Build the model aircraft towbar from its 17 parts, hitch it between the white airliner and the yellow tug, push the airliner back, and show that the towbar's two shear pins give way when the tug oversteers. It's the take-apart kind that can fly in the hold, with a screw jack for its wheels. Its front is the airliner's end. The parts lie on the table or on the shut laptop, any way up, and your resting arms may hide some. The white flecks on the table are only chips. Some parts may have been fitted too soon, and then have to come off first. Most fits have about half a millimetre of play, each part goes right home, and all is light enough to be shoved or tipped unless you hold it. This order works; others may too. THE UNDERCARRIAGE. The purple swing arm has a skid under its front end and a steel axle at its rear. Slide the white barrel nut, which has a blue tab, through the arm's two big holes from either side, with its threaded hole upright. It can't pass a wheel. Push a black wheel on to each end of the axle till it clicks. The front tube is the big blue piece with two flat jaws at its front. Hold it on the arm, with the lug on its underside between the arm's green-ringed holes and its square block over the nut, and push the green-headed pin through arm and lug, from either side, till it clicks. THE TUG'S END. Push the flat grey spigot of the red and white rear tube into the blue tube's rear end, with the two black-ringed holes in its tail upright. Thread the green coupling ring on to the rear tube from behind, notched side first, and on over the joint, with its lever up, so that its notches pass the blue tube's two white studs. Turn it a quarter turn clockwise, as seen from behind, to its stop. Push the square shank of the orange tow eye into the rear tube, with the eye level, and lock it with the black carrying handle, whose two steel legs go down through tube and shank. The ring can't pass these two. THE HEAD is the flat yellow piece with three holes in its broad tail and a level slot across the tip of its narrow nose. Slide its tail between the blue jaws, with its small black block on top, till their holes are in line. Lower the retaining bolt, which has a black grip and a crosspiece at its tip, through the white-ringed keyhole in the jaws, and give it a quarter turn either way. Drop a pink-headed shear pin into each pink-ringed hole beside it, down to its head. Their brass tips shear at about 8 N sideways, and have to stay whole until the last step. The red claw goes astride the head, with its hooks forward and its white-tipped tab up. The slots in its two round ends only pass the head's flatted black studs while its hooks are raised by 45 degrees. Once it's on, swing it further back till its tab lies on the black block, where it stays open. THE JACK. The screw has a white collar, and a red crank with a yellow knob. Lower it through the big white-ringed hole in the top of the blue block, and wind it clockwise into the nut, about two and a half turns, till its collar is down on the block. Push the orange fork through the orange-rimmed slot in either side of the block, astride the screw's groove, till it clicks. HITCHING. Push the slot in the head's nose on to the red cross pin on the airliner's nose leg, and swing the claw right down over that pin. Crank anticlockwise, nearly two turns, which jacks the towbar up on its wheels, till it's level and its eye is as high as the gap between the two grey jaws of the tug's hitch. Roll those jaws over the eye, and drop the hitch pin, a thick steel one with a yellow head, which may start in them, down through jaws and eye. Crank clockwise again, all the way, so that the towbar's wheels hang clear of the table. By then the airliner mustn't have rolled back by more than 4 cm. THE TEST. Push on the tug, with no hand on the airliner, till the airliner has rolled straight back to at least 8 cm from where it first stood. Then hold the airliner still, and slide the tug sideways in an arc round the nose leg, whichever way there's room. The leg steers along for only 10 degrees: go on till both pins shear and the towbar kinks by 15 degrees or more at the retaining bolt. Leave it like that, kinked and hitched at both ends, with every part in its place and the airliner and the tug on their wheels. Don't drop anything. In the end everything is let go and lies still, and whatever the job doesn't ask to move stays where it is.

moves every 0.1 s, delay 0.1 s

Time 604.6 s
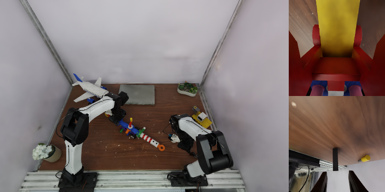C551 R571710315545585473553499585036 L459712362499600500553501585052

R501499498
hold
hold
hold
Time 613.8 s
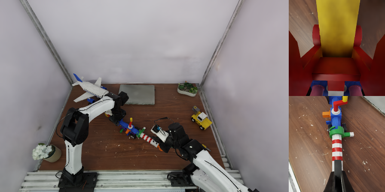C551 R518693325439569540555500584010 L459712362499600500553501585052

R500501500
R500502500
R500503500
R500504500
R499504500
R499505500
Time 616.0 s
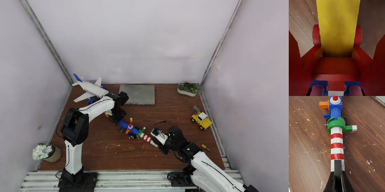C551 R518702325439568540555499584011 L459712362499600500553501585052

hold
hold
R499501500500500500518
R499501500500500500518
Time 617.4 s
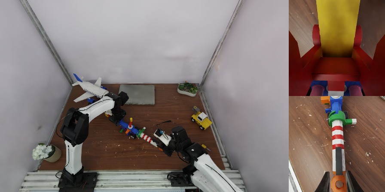C551 R523698321441572535554503584028 L459712362499600500553501585052

R487476496479491503500
R483483498477490503505
R483485500476491504505
R482489505476492506507
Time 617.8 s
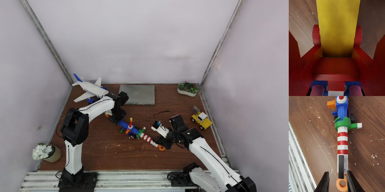C551 R519693324440578516549521584031 L459712362499600500553501585052

R482491507477493507505
R482498509477494508507
R481502510477494509505
R483507511477496510507
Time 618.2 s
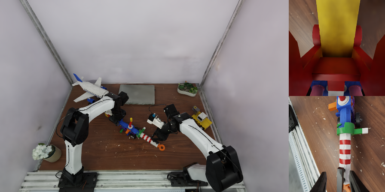C551 R514694330437578495545542579039 L459712362499600500553501585052

R485508510479497510505
R487505507483498509500
R490502505486499508500
R492500503489499507500
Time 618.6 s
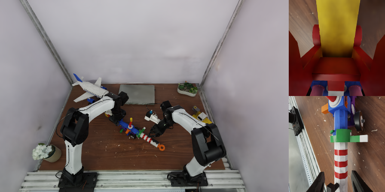C551 R510700335434572480541558570045 L459712362499600500553501585052

R494500502490500506500
R496499501491500506500
R496498501491500505500
R496498502492500505500
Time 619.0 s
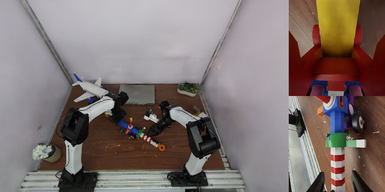C551 R509703337432569475540563566045 L459712362499600500553501585052

R496498501492500505500
R497499500491500504500
R497497500492500504500
R497494499494500504500
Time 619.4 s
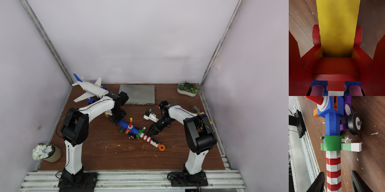C551 R508705338431567472539567564045 L459712362499600500553501585052

R498492496495500504500
R499491496495500504500
R499491496495500503500
R499491496495500503500
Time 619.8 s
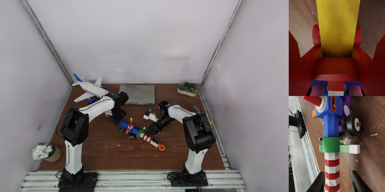C551 R508706339431566471539567563045 L459712362499600500553501585052

R499493496496500503500
R499497496496500502500
R500499497
hold
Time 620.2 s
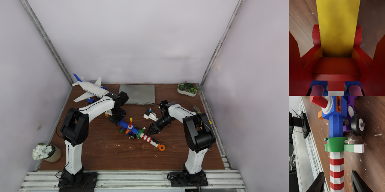C551 R507704338429563469537571561045 L459712362499600500553501585052

hold
hold
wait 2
R494505500502501501500 L500500501501500500507
R489508499
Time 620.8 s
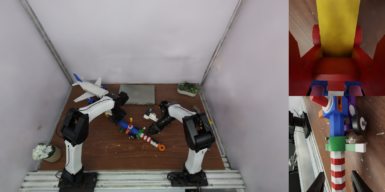C551 R507704338429563468537571560045 L459712362499600500553501585052

R489509498502501501500
R488510495 L499500501502500503500
R489509494 L499500502503500505500
R490509493501501501500 L498500502504500506500
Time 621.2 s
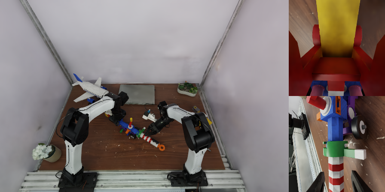C551 R505706338428563470536571561045 L459712362499600500553501585052

R492507494 L497500503505499507500
R493506495 L496501503505499508500
R493504495500500501500 L495501504506499510500
R493505493 L493501504507499511500
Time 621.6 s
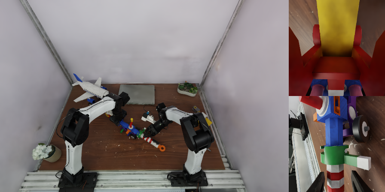C551 R503708337428563470537571561045 L460711361497600502553500585052

R494504493 L493501504506499510500
R496504493 L493501504507499511500
R497503495 L493502504507499512500
R498502495 L493502504506499511500
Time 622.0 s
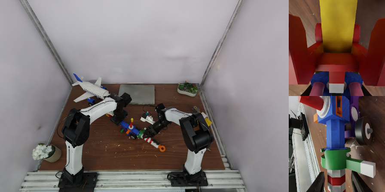C551 R502709336428562470536571561045 L460711362491599506554500584052

R498502495 L493503504505498509500
R498502495 L492503504504498507490
R498501496 L492503504503498506490
R499499498 L492503504503499506490
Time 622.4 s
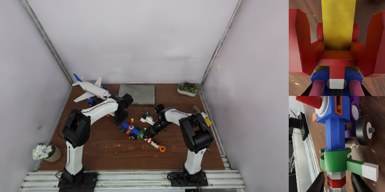C551 R502710335428562470536571560045 L461711361489599508554500584052

L492503504503499506490
L492503504503499506490
R500498501501500500469 L492503504503499506490
R500498501501500500469 L493503504502499505490
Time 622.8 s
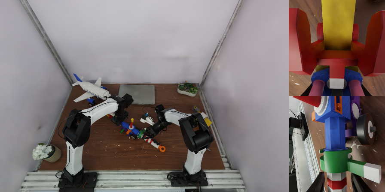C551 R502710335428562470536572560038 L461711361488599508554500584052

R500498500501500500483 L493503504502499505490
R500499501501500500487 L494503504502499504490
R501499501501500500487 L495503503501500503490
R501499500501500500487 L496504502
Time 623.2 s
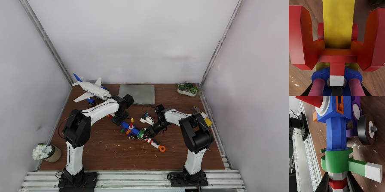C551 R501710335427562470536571560028 L460711362485598510553499585052

L496504502
L496503502
L496503502
L496503502
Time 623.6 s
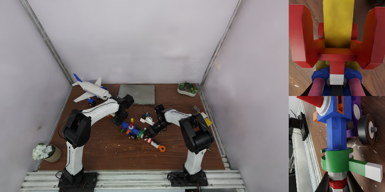C551 R501709335427562470536571561028 L460711362485598510553499585052

L496503502
L497503502
L497502502
L497502502
R503500500 L500501500
R505499500501500500490 L503499498500499500490
R508498498 L505498496
R511497497501499499490 L507496495
R515495499 L510494496500498500490
R517493501500498500490 L511492498
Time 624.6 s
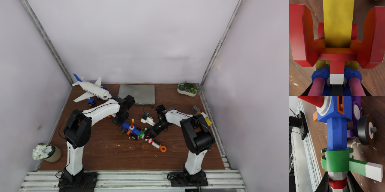C551 R503709334428563470536570561028 L462711361485598511553499585052

R519492505500498500490 L513490502500497501490
R520490508500497500490 L513489505500497501490
R519490512500497501490 L512488508500496501490
R518491514499496502490 L510489508499496502490
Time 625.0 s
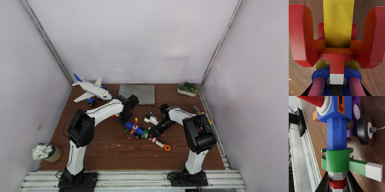C551 R509708336430565471537568563027 L468710362486598512552497585052

R516493516498496502490 L508492509499496502490
R514495517498496502490 L506494510498496502490
R513495517497496503490 L504494511498496502490
R512495518497496503490 L504494512498496502490
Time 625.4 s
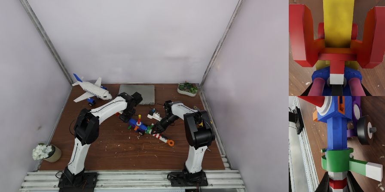C551 R515707342431566471536566566027 L473709367486598514550495586052

R512495518497497503490 L503495512498496502490
R511494517497497503490 L502495511497496501490
R506494510496498503490 L499495506497497501490
R505494509495498503490 L498496504496497501490
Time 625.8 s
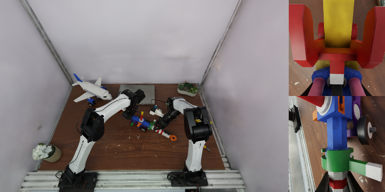C551 R519708349432567470534564569027 L476708373485598515548493588052

R504494507495499503490 L497496503496497501490
R504494508495499503490 L498496504496498501490
R503495507495500503490 L498497504497498501490
R502494506495500503490 L497497503497498501490
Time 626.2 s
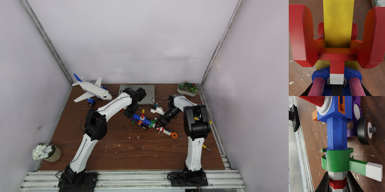C551 R521708353433567469533564570028 L478708376485598515547494588052

R502495506495500503490 L497497502497498500490
R501495504495500503490 L496497500497498500490
R500495504495500503490 L496497501497498500490
R500495504495500503490 L496497501497499500490
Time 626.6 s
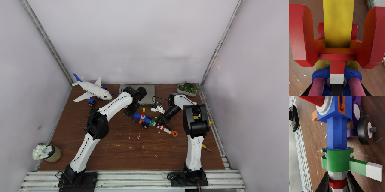C551 R522708355433568469532564570028 L478708378484598516546493589052

R500495503495501503490 L496497501497499500490
R499495501495501503490 L496498498497499500490
R499495499495501503490 L496498497496499500490
R499495499495501503490 L495498497497499500490
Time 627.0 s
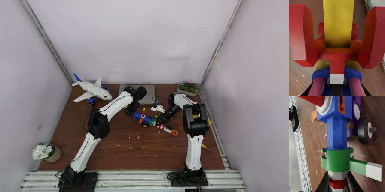C551 R522708356433568469532563571028 L478708379484597516545493589052

R499495499495501503490 L495498497497499500490
R498495499495501503490 L495498496497499500490
R498495498495501503490 L495498496497499500490
R498495497495501503490 L496498496497500500490
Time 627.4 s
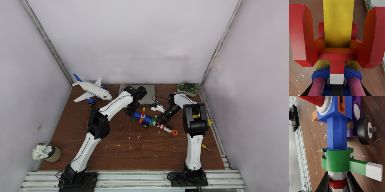C551 R522707356433567468531564570028 L478708379484597515545493589052

R499496497496501502490 L497499496
R500497498497501502490 L498500497
L498500499
hold
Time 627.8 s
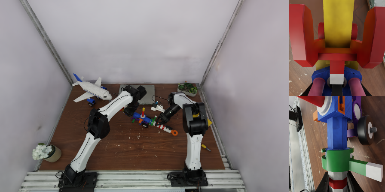C551 R521707355432565466530567568028 L478707378484598513545495589052

hold
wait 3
R497500502 L497499502
R494499502 L495499502
R494499502 L495499502
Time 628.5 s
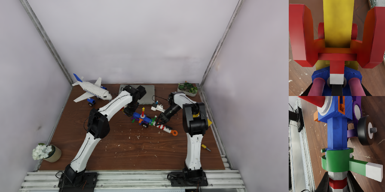C551 R521706356431564466529568568028 L478707378485598513544495589052

R493499502 L493499503
R491499503 L491498504
R490499504 L490498504
R489499505 L489498505
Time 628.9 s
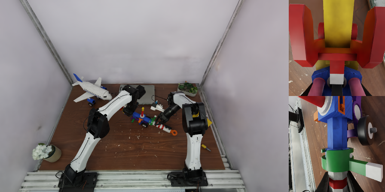C551 R520706356431564466530568567028 L477707379485598512545496589052

R489499505 L489498504
R490499505 L490496505
R492498504 L492495504
R494497504503500501490 L493493504503500501490
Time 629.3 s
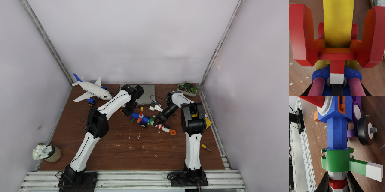C551 R518707356432564464531569566028 L475709379485598510545498589052

R494497504503500501490 L494493504503500501490
R495498504503500501490 L494493504503500501490
R495498504503500501490 L494493504503500501490
R495498504503500501490 L494493504503500501490
R495498504503500501490 L494493504503500501490
R495498504503500501490 L494493504503499501490
R495498504503500501490 L494493503503500501490
R495498504503500501490 L494493503503500501490
R495497504504499501490 L495492502503499501490
R496497504504499501490 L496491502503499501490
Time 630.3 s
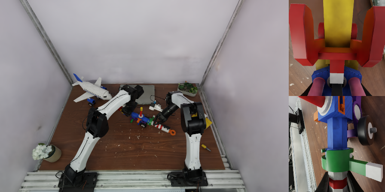C551 R518706356432564464531569565028 L475709379485598510545498589052

R496497503504499501490 L496490501503499501490
R496496503504499501490 L495489501503499501490
R496496503505498501490 L495488500503499501490
R495496502505498501490 L494487500503499501490
R495496503505498501490 L494488500503499501490
R496496503505498501490 L495487500503499501490
R496496503505498501490 L495487500504499501490
R496496503505499501490 L495487500504499501490
R496496503505499501490 L495488501504499501490
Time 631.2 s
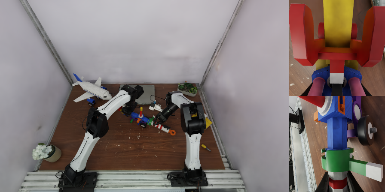C551 R518706356432564464531569565028 L474709379485598510545498589052

R497496503504499501490 L497488502504500501490
R499497504504499500490 L499490502503500500490
R499497503504499500490 L499490502503500500490
R500498502503500500490 L500492502
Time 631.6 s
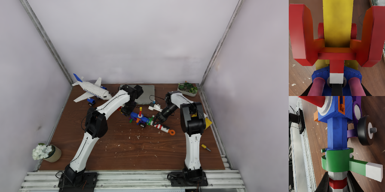C551 R517706356431563464529569566028 L473707379484598511544497590052

R501499501 L500494501
L502497500
R502501500 L502498499
L502498499
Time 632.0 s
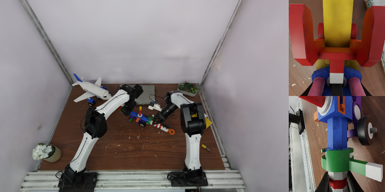C551 R517705357431564466529568567028 L473706379483598513544496590052

R501502502 L501500501
R500502504501500500490 L501503503
R502503505 L501503504
R503503507 L501504505
R502503508 L501504506
R502503509 L501504507
R500504508 L500504507
R497505507 L498505507
R496506507 L497506506
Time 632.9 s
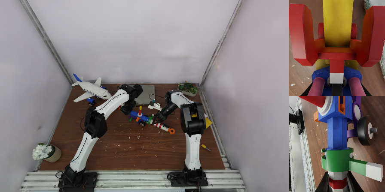C551 R517705358431564466529567568028 L473706380484598513544495590052

R494506508 L496506507
R494506508 L495506508
R493506508 L494506507
R493507508 L494506507
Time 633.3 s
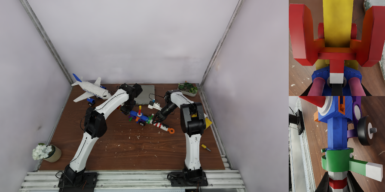C551 R516704358432565466530567568028 L472706380485598513544495590052

R493507508 L494506507
R494508508 L494506506
R495508508 L495506506
R496508507 L496506505
